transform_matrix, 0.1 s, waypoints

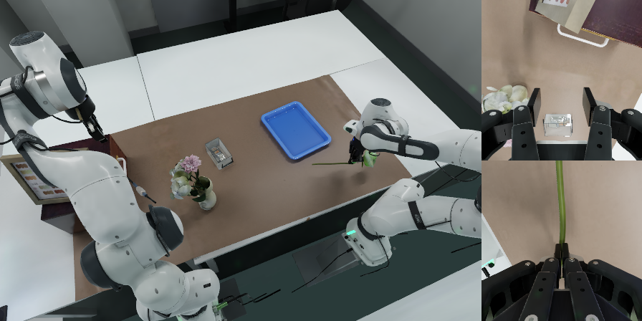R 280 -461 93, -17 7 -98, 91 -38 -18, 4. L 515 501 465, -1 0 -100, 98 21 -1, 49. Camera -121 250 1150, 48 -18 -86, -35 -94 0
right matrix: 0.381 0.909 -0.170 0.280 0.925 -0.375 0.067 -0.461 -0.003 -0.183 -0.983 0.093; gripper: 0.004
left matrix: -0.214 0.977 -0.007 0.515 0.977 0.214 -0.002 0.501 0.000 -0.008 -1.000 0.465; gripper: 0.049

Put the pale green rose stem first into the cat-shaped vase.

right matrix: 0.387 0.906 -0.168 0.280 0.922 -0.383 0.062 -0.461 -0.008 -0.179 -0.984 0.093; gripper: 0.000
left matrix: -0.211 0.977 -0.007 0.515 0.978 0.211 -0.002 0.501 -0.001 -0.007 -1.000 0.465
